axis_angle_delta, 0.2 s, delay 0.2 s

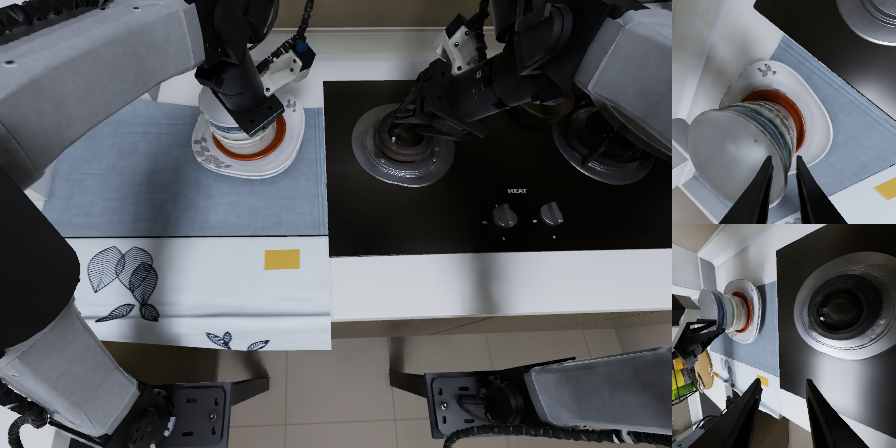R 379 -130 168, 32 49 -81, -2 -85 -52, 46. L 433 105 118, 34 0 -94, -75 -61 -27, 26. Camera 61 -1 543, 39 -3 -92, -4 -100 2

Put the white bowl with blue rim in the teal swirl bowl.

right position: 0.0 0.0 0.0; rotation: -0.08 0.99 0.11 0.1; gripper: 4.6
left position: -1.6 0.0 4.2; rotation: 0.00 0.96 0.29 1.7; gripper: 3.3
